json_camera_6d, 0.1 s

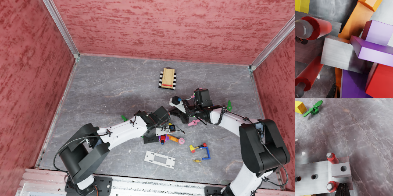R 125 77 841, -80 11 60, 28 -80 52, 2. L 23 187 809, 14 41 90, 12 90 -43, 17. Camera 827, 1 -47 -88
{"right": {"position": [0.125, 0.077, 0.841], "rotation": [-0.537, -0.585, -0.608, 0.281, -0.804, 0.524], "gripper": 0.002}, "left": {"position": [0.023, 0.187, 0.809], "rotation": [0.983, -0.167, -0.078, 0.119, 0.897, -0.425], "gripper": 0.017}}

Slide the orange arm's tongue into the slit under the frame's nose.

{"right": {"position": [0.172, 0.062, 0.830], "rotation": [-0.648, -0.523, -0.554, 0.285, -0.841, 0.460], "gripper": 0.015}, "left": {"position": [0.022, 0.190, 0.809], "rotation": [0.978, -0.197, -0.062, 0.151, 0.885, -0.441], "gripper": 0.001}}
